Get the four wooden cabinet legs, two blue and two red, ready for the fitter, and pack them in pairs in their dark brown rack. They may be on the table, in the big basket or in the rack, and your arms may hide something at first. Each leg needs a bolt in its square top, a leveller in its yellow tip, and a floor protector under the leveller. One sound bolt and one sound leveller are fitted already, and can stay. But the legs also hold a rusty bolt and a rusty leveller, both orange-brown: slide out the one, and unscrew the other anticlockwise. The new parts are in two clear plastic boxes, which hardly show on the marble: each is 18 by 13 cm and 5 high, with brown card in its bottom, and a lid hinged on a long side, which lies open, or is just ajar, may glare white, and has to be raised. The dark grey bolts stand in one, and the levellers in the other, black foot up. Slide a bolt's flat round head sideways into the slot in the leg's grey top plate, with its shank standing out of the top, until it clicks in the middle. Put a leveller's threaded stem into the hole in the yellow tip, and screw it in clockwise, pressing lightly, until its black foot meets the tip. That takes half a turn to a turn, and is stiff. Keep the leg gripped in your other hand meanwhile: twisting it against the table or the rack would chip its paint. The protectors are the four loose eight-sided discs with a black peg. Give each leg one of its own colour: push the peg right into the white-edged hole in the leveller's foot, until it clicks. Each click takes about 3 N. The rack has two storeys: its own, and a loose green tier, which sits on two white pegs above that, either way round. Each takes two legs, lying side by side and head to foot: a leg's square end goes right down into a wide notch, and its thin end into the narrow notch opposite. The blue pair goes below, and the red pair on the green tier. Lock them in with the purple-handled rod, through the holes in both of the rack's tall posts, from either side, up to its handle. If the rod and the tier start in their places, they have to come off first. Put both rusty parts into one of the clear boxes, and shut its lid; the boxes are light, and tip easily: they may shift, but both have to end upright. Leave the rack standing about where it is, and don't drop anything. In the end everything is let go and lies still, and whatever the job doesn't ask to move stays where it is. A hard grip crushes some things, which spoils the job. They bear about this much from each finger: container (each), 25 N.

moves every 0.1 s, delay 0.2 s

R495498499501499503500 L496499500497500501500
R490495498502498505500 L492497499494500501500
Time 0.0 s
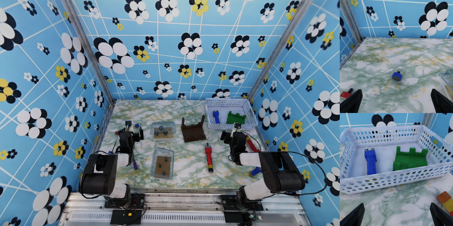C550 R603705378524541588597496476095 L441697380493532594600501507095

R479489494504497512500 L486492498488501503500
R468483491506495518500 L479484499484502504500
R459479489506493523494 L480484496479505504500
R457480489505492526494 L483494490473507503500
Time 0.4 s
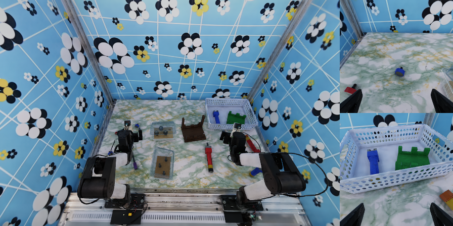C550 R598703377519540590597504478095 L437695380491539591600503508095

R456485488503492527494 L490506482469510501494
R455488487501491528500 L494511476467511499494
R454490487499491528495 L499510472468513496494
R455489487499491528500 L502508471469514494500
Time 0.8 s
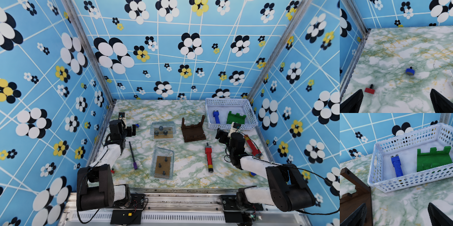C550 R585696375501536593595529487087 L430690380493558581600507503089

R454489487498491528495 L506509469470514491500
R454488488497491528500 L509511467470514489500
R454488489496491528500 L512511464472515487495
R453486490496491528500 L514508464473515485495
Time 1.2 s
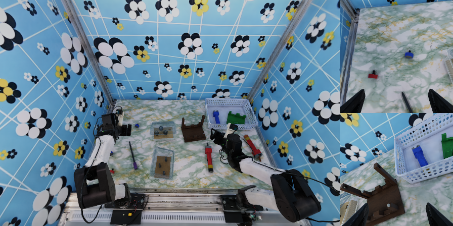C550 R571693371483536592585552495081 L428689374504577564600501492087

R452483492496490528495 L517506463475514483500
R451480494496490528495 L519503463477514481500
R450480496495490528500 L522502461478513479500
R449482497494490528500 L523500460479512477500
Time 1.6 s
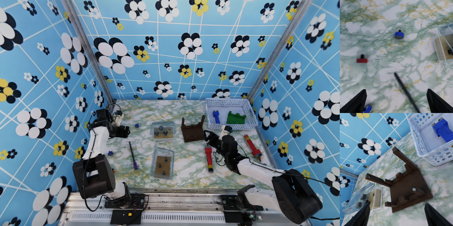C550 R558692367466535587570572498077 L430691366521588543597486482082

R448484496493490527500 L526499460481511475494
R448484497493491527500 L528498459482510474494
R462483499496493521500 L524496468487507479500
R462484500495494520500 L525493470488506478500
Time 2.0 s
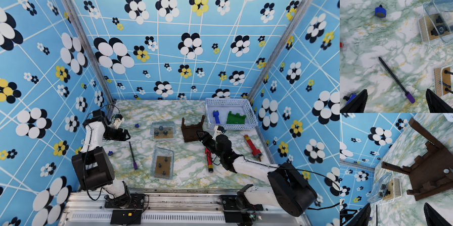C550 R543692365450534579551586496077 L434693357540588524591464478077

R459485500495493521500 L526492470489505477500
R462486500496493518500 L522492474491503480500
R460490500495493518500 L524493472491502478500
R459491500494493519500 L527494469490501475500
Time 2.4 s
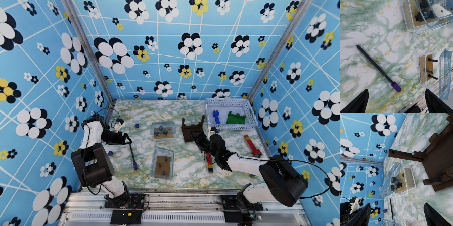C550 R532693364440532573537592490077 L438693350555583513583448479077

R463490501496494517500 L525495471490501477500
R469490500497494515500 L528494469489500475500
R474487501498496513500 L531493467490498473500
R480485502500497510500 L535493462489496469500
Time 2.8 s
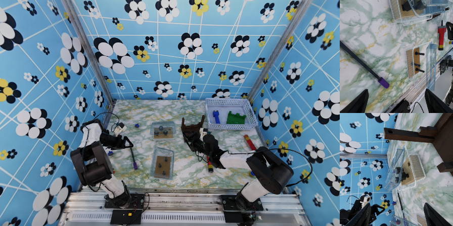C550 R523696363432530567526595483077 L443693343567573507573435481077

R485486502501497507500 L536491461490494468500
R491487501502498505500 L536489464492492469500
R493489502503499504500 L535487468494491471500
R494489502503499503500 L528485476496491476500
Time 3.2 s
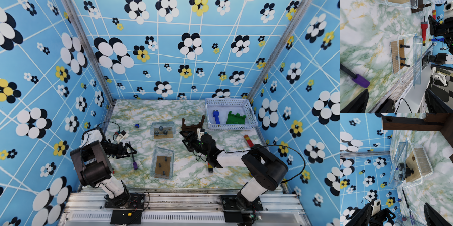C550 R519695363430528565521596481077 L452696332584555504555417491077

R494490502503499503500 L524483482497491480500
R495492502503499502500 L520483486498491483500
R496494501 L518484487497492485500
R498498500 L515484489497492486500
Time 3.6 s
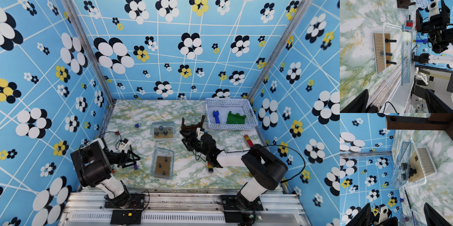C550 R518693364429525566518597483077 L459696324592540507540408497077

L513485491497493488500
L511485492496494489500
L511485493496494490500
L510485493495494489500
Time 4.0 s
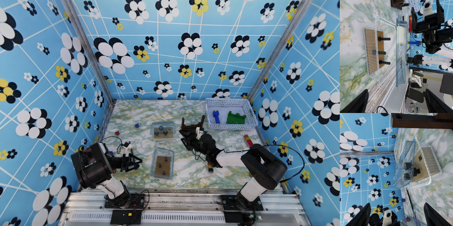C550 R518692364428524566518597484077 L462696321594533511533406499077

L510486492495494489500
L509486494495494490500
L507486496495495491500
L505486498495496493500
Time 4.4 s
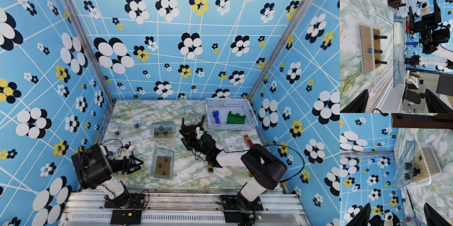C550 R518692364428524566518597484077 L464696319595529513529404501077

L504486499496496493500
L504486499496496493500
L504486499495497493500
L503486499495497494500
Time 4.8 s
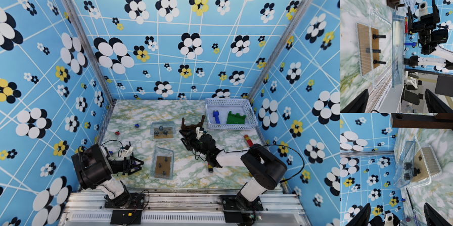C550 R518692364428524566518597484077 L464696319595528514528404500077

L503487498495497494500
L502490498496498495500
L502493498497499497500
L502495498498500498500
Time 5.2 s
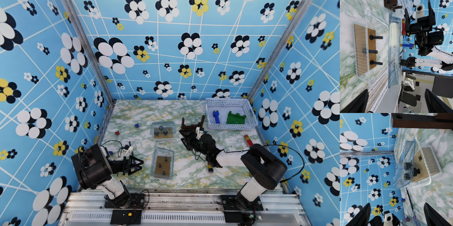C550 R518692364428524566518597484077 L465694319596524516524403503077

L501497498
L501498498
L501498498
L501499498
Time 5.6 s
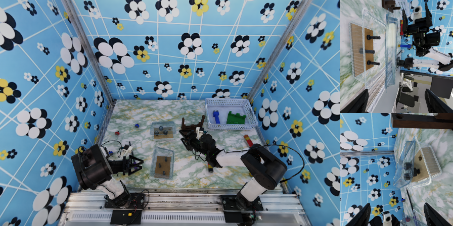C550 R518692364428524566518597484077 L465693319596523516523403504077

L501499498
L501499498
L501499499
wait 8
R499502501 L502500500
R498504502 L503502500
R495507504 L507505501
R493507506 L511509502
R489505509 L516510505
R488503511502500503500 L518511510504498503500
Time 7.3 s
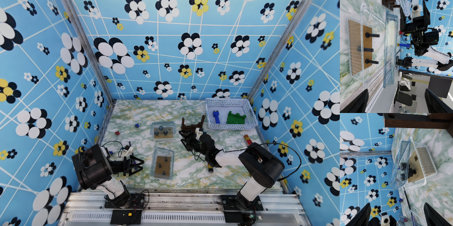C550 R517696365429527565520596482077 L467693317597521514520403509077

R485498513502500503500 L519512514508497504500
R483494515502500503500 L518512518509496504500
R482491517502500504500 L517511522510495503500
R481493517502501503500 L517509526511495502500
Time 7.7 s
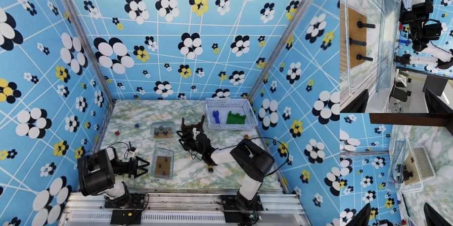C550 R513699368428527564520596483077 L475694315597523510522403513077

R483498516 L512505528512495501500
R484499515 L508502529511495499500
R489500512 L502499529510495498500
R493501510 L500497525511496498500
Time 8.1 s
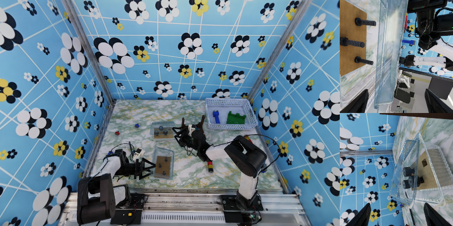C550 R506697373427523564518597485077 L481697316596526511525404513077

R497502506 L499493522513498499500
R499503504 L500491519515499499500
R501501503 L503485517515500499500
R501499503 L505480517516500499500
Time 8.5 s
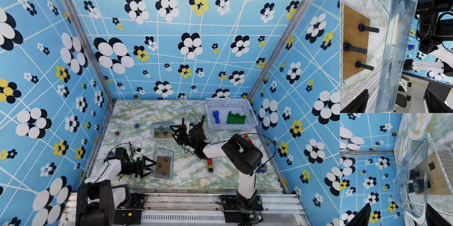C550 R504697375427523564518597486077 L481697318596526513524405518077

R501493505 L508475516516500499500
R501487507 L509472516515500499500
R502480510 L510472516513500499500
R503474511 L511472517511499499500
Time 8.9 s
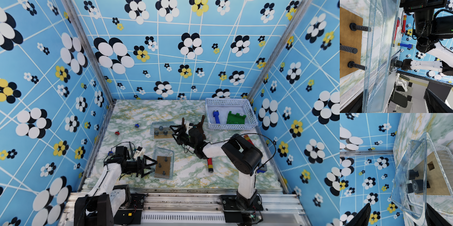C550 R503697376427525564519597485077 L483692317596526513524404515077

R503469512 L513472518512498500500
R503464513 L515471519513498500500
R505465516 L516471520514497500500
R506467517 L517471521514496499500
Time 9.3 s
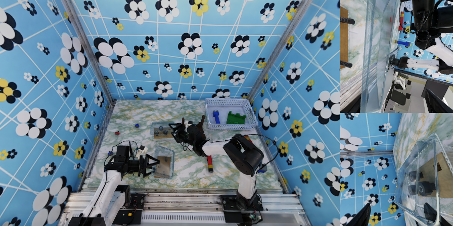C550 R502693378428526564520597484077 L488687315596526510524404516077

R506469517 L519470522514496498500
R506469517 L521468522516495497500
R505469519 L523467522517495497500
R505469520 L524465522518495496500
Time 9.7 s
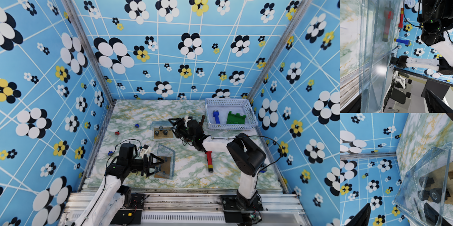C550 R502687383428526564519597483077 L493684315595529508527405519077

R505473521 L525464523519494494500
R505478521 L526461524519494493500
R505484522 L528459524520494492500
R504490524 L529458523520494490500
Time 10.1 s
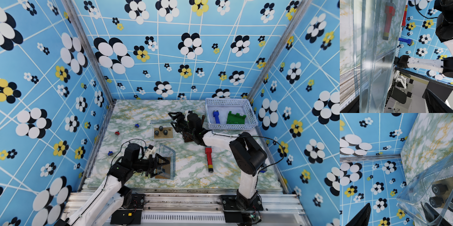C550 R501679389428523565517597485077 L499684314594533506531407520077

R504497525 L531457523521494489500
R504500525 L532456524521493488500
R504501525 L533456524520493487500
R504501526 L534456524520493485500
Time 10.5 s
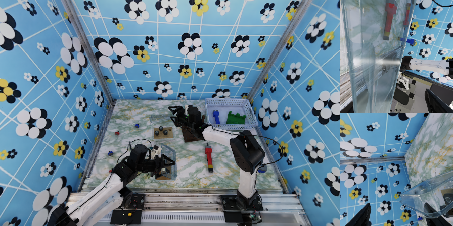C550 R501675396428522565517597485077 L506685313593537506535408519077

R504502526 L534456523519494484500
R504503526 L535455522519494483500
R504505526 L535456522519494482500
R504506526 L536454521519494481500
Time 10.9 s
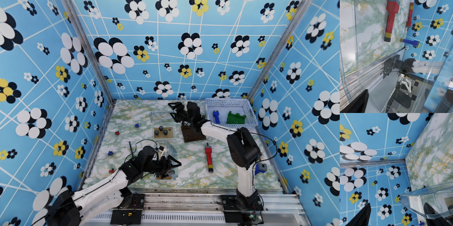C550 R500675404428523565517597485077 L513689313591541507539410519077

R505508526 L536456521518495481500
R505509525 L535457520518495480500
R505511525 L535458520517495480500
R505511524 L535458519517495479500
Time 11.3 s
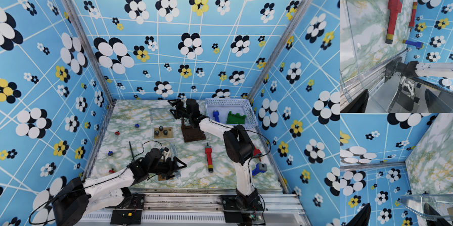C550 R500676411428523565517597484077 L519693313590542508541410518077

R505513524 L534461518516496479500
R505515523 L532464517515496479500
R505516522 L528463516514496480500
R505516520 L524460514514496480500
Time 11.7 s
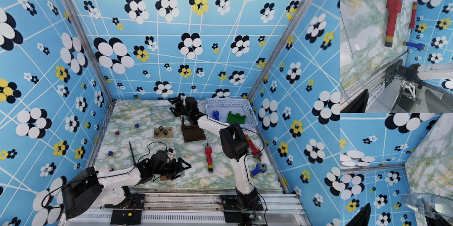C550 R499679418427523565517597484077 L525696314591541509540409515077

R505512516 L520457513514496480500
R506510514 L517456513513497480500
R506508512 L515457513512497481500
R506508512 L513458512512497482500
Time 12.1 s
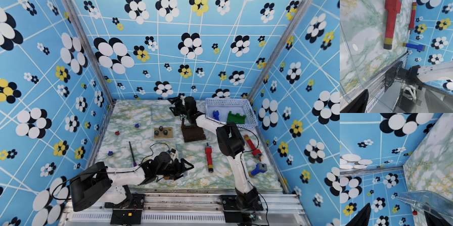C550 R499684422427524565517597484077 L528697314591540511538409514077

R507509512 L513459512511497482500
R507508511 L513459512511498482500
R507508511 L512460511511498483500
R507507511 L511462509510499484500
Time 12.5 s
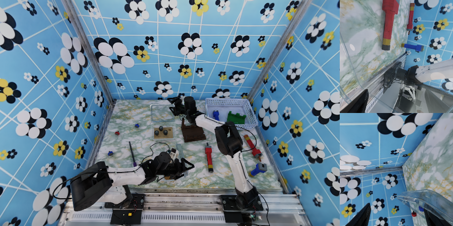C550 R499686424427524564518597484077 L529696315592537513536408513077

R507505510 L510464508510499485500
R507504508 L509467506509500486500
R507503507 L508471505507500488500
R507502506 L506477503506500490500
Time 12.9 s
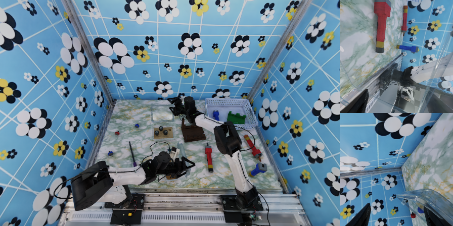C550 R499687425427524564518597483077 L530693316594532515531405510077

R507502506 L505482503505500493500
R506502506 L503486502504500495500
R506502506 L502491501502500497500
R504501504 L501495500
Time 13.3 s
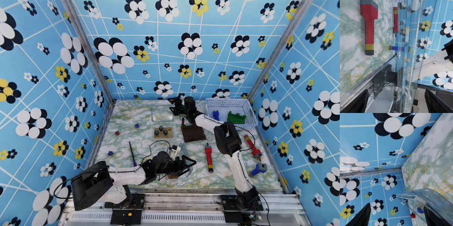C550 R500687425428524565518597483077 L531688317595525516525403506077

L501496500
L501498500
R498499499
R498499499
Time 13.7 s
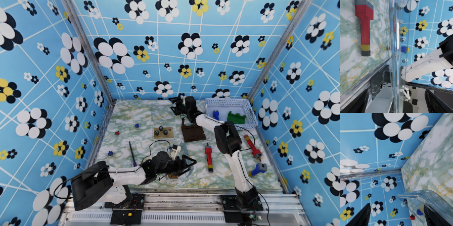C550 R501688427428524565518597483077 L532687317596524516523403505077

R498499499
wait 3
R499495498 L498494500
R500490496 L496490500
R501479492501499500500 L492480500
R502468489 L488472501
R507458486501500495500 L486476501498500507493
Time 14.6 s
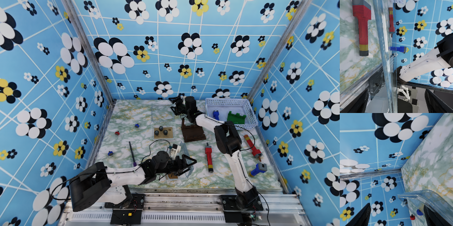C550 R501688427428524565518597483077 L531683317596522517522402504077

R512447483503500492500 L485485501496499513493
R522446483504501486493 L485501499493499521488
R531451484505501481493 L483512498492498526491
R541468485504502477491 L479521499492497529487
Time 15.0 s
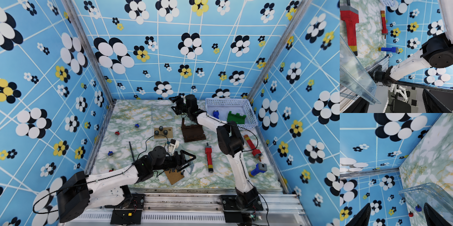C550 R503681423429530564525595483074 L529671318595525518525403504067

R549482486503503474494 L475524498492497531491
R543491491501503480500 L478523498494498524495
R545499490500503480495 L477525497494498524491
R546504488499502479500 L475531497494498526491
